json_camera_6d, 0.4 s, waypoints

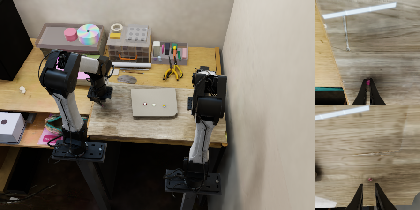R 177 47 1255, 0 61 79, 100 6 -5, 23. L -250 -5 1312, -1 61 79, 100 6 -3, 8. Camera 1056, 0 -60 -80
{"right": {"position": [0.177, 0.047, 1.255], "rotation": [0.079, -0.792, 0.606, 0.997, 0.063, -0.048], "gripper": 0.023}, "left": {"position": [-0.250, -0.005, 1.312], "rotation": [0.069, -0.791, 0.608, 0.998, 0.061, -0.034], "gripper": 0.008}}

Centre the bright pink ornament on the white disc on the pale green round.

{"right": {"position": [0.177, 0.047, 1.255], "rotation": [0.079, -0.793, 0.605, 0.997, 0.063, -0.048], "gripper": 0.024}, "left": {"position": [-0.245, -0.018, 1.294], "rotation": [0.070, -0.786, 0.614, 0.998, 0.061, -0.035], "gripper": 0.000}}
